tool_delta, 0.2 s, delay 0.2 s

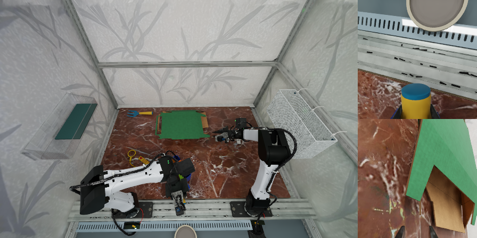R 236 826 565, -82 46 33, -15 -74 65, 24. L 9 767 164, 27 91 -32, -96 21 -20, 25. Camera 882, 0 76 65, 100 1 0

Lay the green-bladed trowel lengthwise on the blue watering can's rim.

R500500500500500500500 L479489491506501498475
